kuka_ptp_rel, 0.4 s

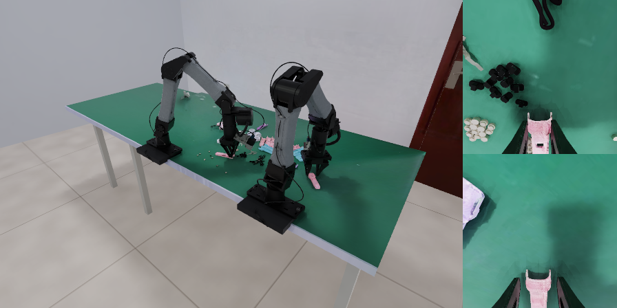R joints -6 92 46 -46 0 -49, 237 -334 19, -2 1 -100, 69 -72 -2, 39. L joints -62 107 64 -44 2 9, 149 13 19, 0 -7 -100, -95 -32 2, 24. Camera -632 -665 618, 65 57 -50, 65 -76 -1

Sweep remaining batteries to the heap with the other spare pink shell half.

R: GRIP(37.8)
L: PTP_REL {A1 1.87, A2 -0.72, A3 -0.61, A4 0.89, A5 0.96, A6 3.93}
L: GRIP(13.5)
